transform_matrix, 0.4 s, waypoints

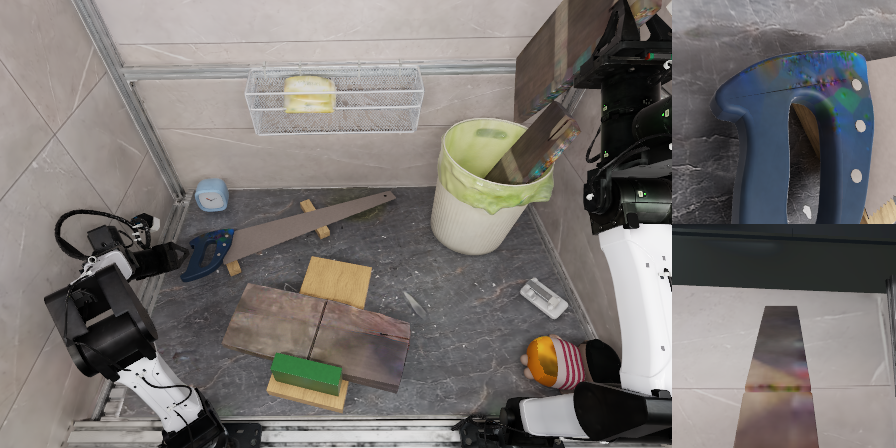R 365 -331 691, 81 -7 58, -9 -100 0, 19. L 407 459 111, 68 -29 -67, 0 -92 40, 45. Camera -134 34 876, 64 1 -77, 0 -100 -2
right matrix: -0.579 -0.087 0.811 0.365 0.048 -0.996 -0.073 -0.331 0.814 -0.003 0.581 0.691; gripper: 0.019
left matrix: 0.732 0.001 0.681 0.407 0.272 -0.917 -0.291 0.459 0.625 0.399 -0.671 0.111; gripper: 0.045

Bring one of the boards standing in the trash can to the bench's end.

right matrix: -0.564 -0.085 0.822 0.368 0.045 -0.996 -0.072 -0.331 0.825 -0.004 0.566 0.686; gripper: 0.000
left matrix: 0.736 0.003 0.677 0.407 0.273 -0.916 -0.293 0.459 0.619 0.401 -0.675 0.110; gripper: 0.044
